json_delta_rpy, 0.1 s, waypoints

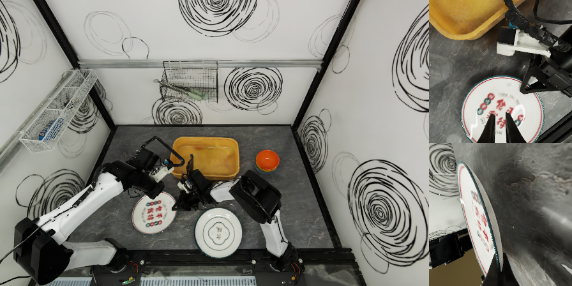R 204 113 36, -21 82 -53, 7 -52 -85, 3. L 237 163 151, 24 -21 -95, -65 -76 0, 11. Camera -133 -57 883, 65 -1 -76, -1 -100 1

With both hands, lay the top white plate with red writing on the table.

{"right": {"position": {"x": 12.8, "y": -2.0, "z": -7.7}, "rotation": {"roll": -2.2, "pitch": -2.5, "yaw": -3.5}, "grip": 0.00}, "left": {"position": {"x": -0.2, "y": 0.3, "z": -0.1}, "rotation": {"roll": 0.1, "pitch": 0.3, "yaw": 0.0}, "grip": 0.12}}
